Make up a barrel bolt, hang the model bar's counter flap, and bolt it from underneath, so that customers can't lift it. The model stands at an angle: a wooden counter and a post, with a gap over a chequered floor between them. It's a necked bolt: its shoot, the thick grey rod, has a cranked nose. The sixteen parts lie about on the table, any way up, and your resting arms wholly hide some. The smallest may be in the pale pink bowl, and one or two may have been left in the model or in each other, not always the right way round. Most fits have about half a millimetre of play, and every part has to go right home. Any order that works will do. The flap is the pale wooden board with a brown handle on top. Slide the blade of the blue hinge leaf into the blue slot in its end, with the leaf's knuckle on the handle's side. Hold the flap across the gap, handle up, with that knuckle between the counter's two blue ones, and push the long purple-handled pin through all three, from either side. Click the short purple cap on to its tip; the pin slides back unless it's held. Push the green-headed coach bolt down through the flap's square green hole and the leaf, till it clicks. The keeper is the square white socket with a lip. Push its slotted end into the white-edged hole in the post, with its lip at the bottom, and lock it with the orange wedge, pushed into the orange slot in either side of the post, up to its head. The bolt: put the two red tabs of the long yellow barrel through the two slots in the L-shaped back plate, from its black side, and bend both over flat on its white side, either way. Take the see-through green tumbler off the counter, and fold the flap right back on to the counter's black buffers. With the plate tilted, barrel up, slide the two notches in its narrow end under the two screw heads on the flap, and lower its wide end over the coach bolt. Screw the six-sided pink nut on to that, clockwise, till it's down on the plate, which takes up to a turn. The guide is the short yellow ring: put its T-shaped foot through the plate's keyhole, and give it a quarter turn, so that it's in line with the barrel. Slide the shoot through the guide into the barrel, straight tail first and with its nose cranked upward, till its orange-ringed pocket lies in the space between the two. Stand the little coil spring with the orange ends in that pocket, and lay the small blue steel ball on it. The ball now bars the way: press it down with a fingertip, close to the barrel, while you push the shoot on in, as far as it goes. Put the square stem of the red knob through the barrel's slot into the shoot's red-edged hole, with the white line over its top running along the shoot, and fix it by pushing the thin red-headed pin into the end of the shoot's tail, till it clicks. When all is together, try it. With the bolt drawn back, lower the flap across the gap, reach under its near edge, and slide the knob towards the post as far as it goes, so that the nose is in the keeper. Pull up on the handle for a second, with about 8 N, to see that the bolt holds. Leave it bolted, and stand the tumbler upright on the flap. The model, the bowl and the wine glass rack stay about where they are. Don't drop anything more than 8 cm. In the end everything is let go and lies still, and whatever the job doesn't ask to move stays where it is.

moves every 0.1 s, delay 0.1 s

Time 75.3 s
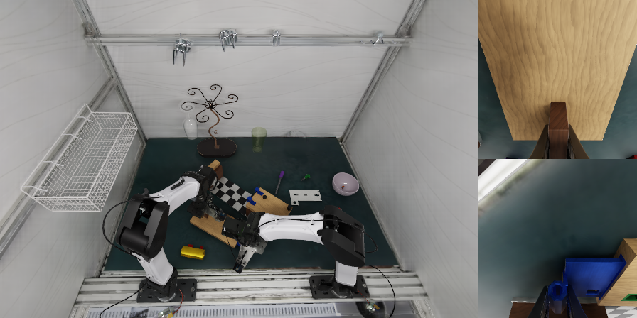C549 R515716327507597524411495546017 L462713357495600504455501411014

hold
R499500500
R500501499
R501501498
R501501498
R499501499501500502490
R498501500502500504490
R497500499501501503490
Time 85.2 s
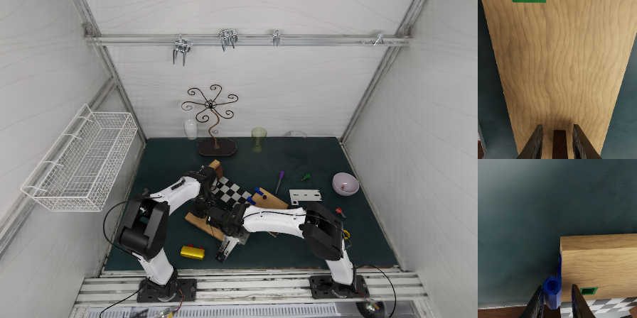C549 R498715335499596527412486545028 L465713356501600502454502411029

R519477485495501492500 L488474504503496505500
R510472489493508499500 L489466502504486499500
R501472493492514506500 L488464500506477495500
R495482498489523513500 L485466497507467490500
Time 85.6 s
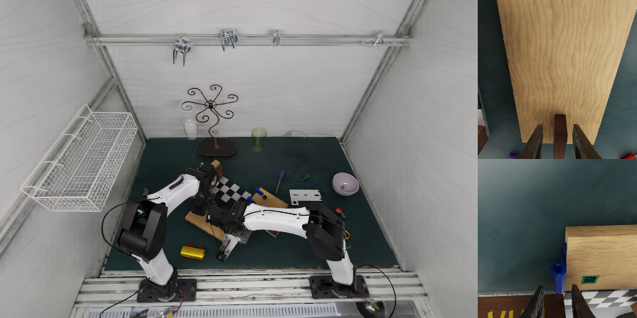C549 R499710334500597526413487548028 L464708356499600504459503409029

R491493502487529518500 L486469497507461487500
R486498507485534522500 L488474496506458484500
R481499508485535525500 L489477494506457483500
R478499506485535527500 L490478495506456482500
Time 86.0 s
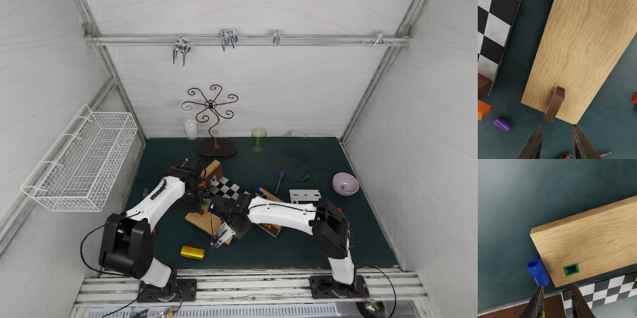C549 R494706338486597519432476570028 L459698356509599513496514401029

R476499506485535528500 L491476498507456482500
R473498508485536529500 L491475502508455482500
R471496511485536531500 L491475504509455482500
R470495513486537532500 L490475504509455482500
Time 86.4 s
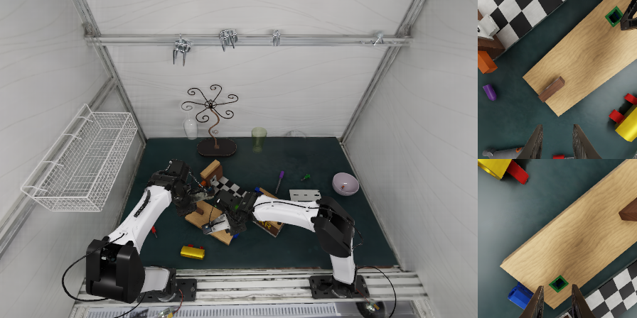C549 R488707342467593517466472590028 L455691352517596524540515410029

R469493514486537532500 L489474505510455482500
R467491515486537533500 L488474506510454481500
R466489517487536534500 L487474507510454481500
R468491518487536534500 L486474507510454481500
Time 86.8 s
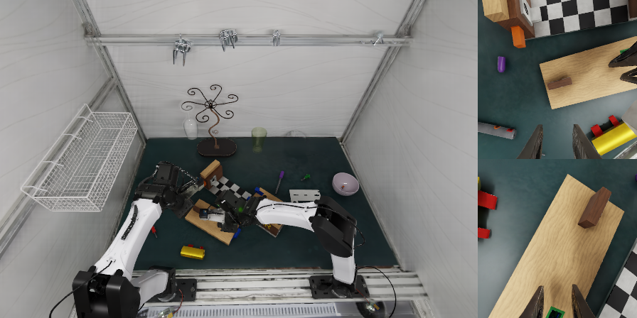C549 R480707346449583523508478597028 L452684350519591538576511436029

R468492519487537533500 L486473507511454482500
R478496515490527524500 L488480508509466488500
R486503508493517514500 L490487510507478493500
R495511500495509506500 L493494511505487498500
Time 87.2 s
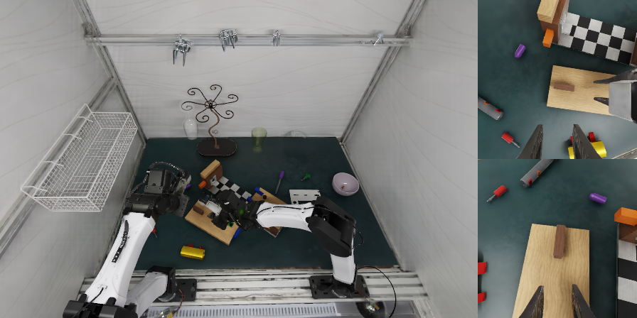C549 R472701352435567535541494591028 L450678349517585550595500469029

R498515497496505501500 L493496511505492500500
R500519496496503499500 L494495511506495501500
R501519495496502498500 L494495511506496502500
R502518496497501497500 L495496509505497502500
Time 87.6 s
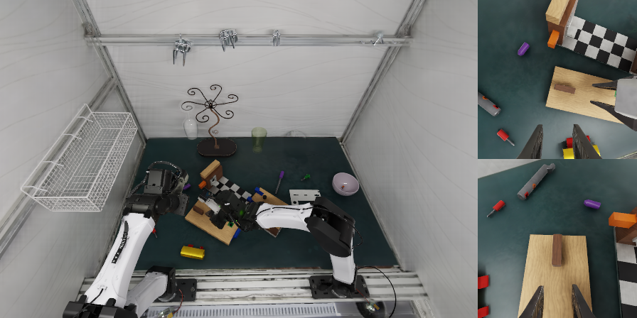C549 R471701353433565537546498589028 L450678349515585551597497475029

R502511497498500498500 L496496506504498501500
R501504499 L498497503
L499498501
hold
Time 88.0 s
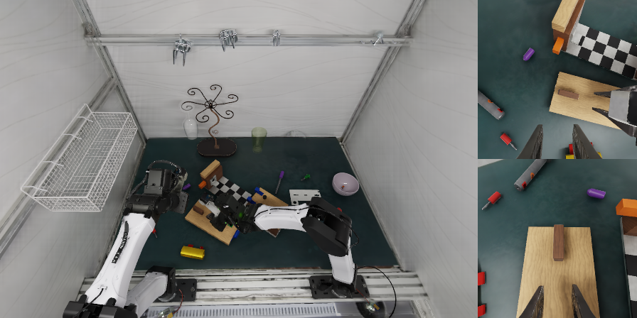C549 R471705352435567536547499588028 L449677352513583554597499477029

hold
hold
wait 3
R489505506500501500500
R479511512 L500500500
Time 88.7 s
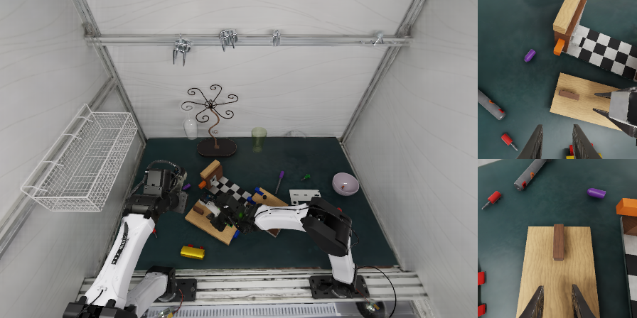C549 R471705352435567536547499588028 L449677352513582555597499478029

R473515515
R473513515
R479506512
R482501511501502502500
